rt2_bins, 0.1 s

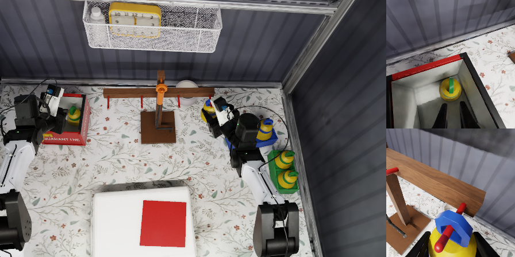R 538 -212 215, 85 45 -27, 50 -85 18, 53. L 561 278 139, 70 -30 -65, -38 -92 2, 17. Camera 2 -2 1205, 42 -13 -90, -6 -99 12

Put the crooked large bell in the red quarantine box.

0 128 128 129 128 128 128 223 128 128 128 128 128 128 209
